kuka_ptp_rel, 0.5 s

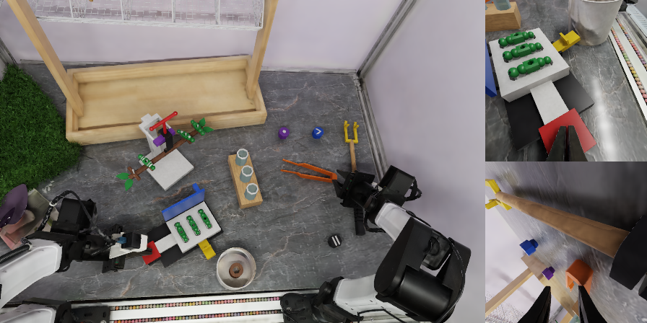R joints -32 91 35 3 -37 80, 339 -401 44, 73 24 -64, -68 27 -68, 27. L joints -11 79 18 -13 57 73, 154 129 36, -2 -85 -52, -100 2 0, 0. Camera 5 -6 865, 42 -13 -90, -6 -99 11

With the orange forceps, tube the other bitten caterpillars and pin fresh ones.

R: PTP_REL {A1 4.36, A2 -10.55, A3 -0.12, A4 -5.58, A5 -1.50, A6 -6.96}
R: GRIP(30.4)
L: PTP_REL {A1 0.08, A2 0.02, A3 0.02, A4 -0.12, A5 0.02, A6 0.13}
